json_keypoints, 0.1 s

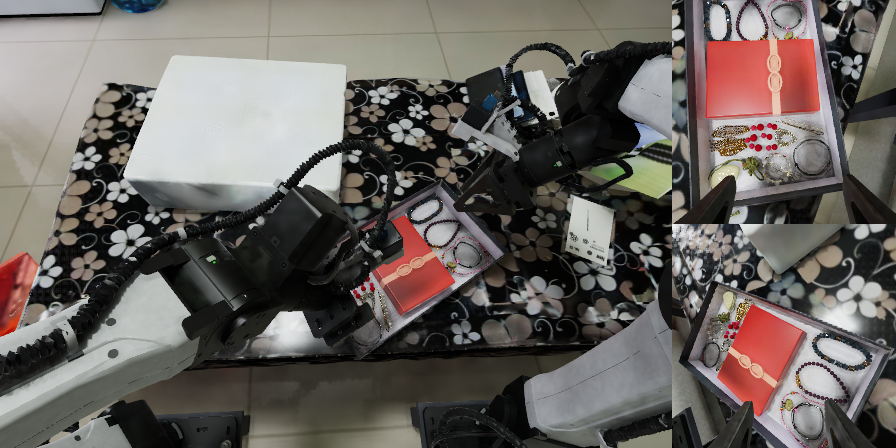R 315 -213 134, 3 63 -78, 78 -50 -37, 49. L 184 -36 110, 17 -56 -81, -91 -40 8, 77. Camera 52 0 566, 46 -3 -89, -4 -100 2
{"right": {"points": [311.0, -288.5, 227.7, 287.7, -195.7, 147.3, 341.8, -230.6, 121.4]}, "left": {"points": [163.0, 30.6, 207.3, 139.6, -55.4, 113.5, 228.2, -16.6, 106.0]}}

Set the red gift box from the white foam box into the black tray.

{"right": {"points": [310.3, -296.7, 228.1, 284.6, -204.9, 147.1, 338.7, -240.8, 119.9]}, "left": {"points": [165.3, 31.7, 224.2, 145.4, -56.7, 132.1, 233.6, -19.3, 127.1]}}
